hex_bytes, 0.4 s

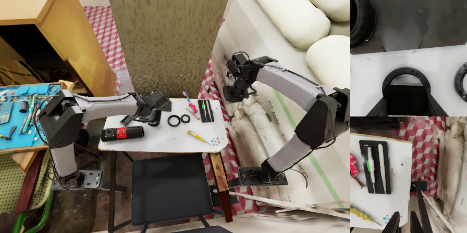R 274 592 423, -2 99 13, 100 1 8, 16. L -103 698 380, 5 95 31, 99 -2 -13, 49. Camera 727, 2 87 49, 100 -2 0

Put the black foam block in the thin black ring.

800800800800800800D2A7E77F581A80A7EF805878
